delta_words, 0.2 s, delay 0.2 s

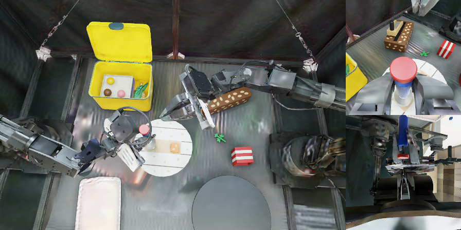R -23 546 215, -87 37 -33, 36 1 -93, 0. L -69 635 202, 67 53 51, 61 0 -79, 22. Camera 871, 0 93 37, 100 0 0

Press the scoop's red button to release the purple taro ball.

R left 47 down 1 near 18 tipaway 0 open 1 L left 1 down 1 tipaway 1 close 15
